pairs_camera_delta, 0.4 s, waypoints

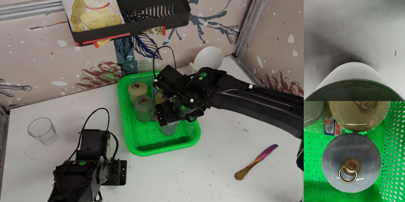R 79 48 679, -10 30 95, 96 -24 18, 87. L -139 223 633, 0 32 95, 100 0 0, 79. Camera 717, 0 -61 -79

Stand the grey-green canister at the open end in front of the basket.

R: position x=+1 y=+2 z=+1 rotation rx=-0.3 ry=+0.4 rz=-0.4 | L: position x=-2 y=-10 z=-3 rotation rx=+2.2 ry=-0.2 rz=-0.6 grip=-16
